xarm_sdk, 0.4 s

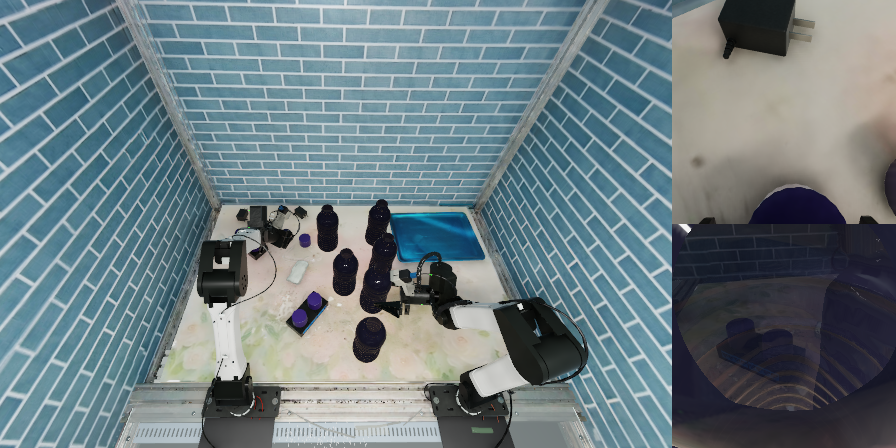R 256 -72 131, 14 98 -17, 99 -14 0, 74. L 556 254 30, 61 -35 -71, -50 -87 0, 68. Camera -115 70 882, 65 -2 -76, -1 -100 2
right.set_servo_cartesian([256.3, -72.3, 130.9, -178.4, -80.5, 80.4])
right.set_gripper_position(667)
left.set_servo_cartesian([556.0, 254.0, 29.6, -179.9, -44.5, -30.1])
left.set_gripper_position(614)

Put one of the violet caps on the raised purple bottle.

right.set_servo_cartesian([256.5, -72.3, 130.7, -178.3, -80.4, 80.1])
right.set_gripper_position(305)
left.set_servo_cartesian([552.7, 253.9, 25.6, -180.4, -44.1, -29.8])
left.set_gripper_position(618)
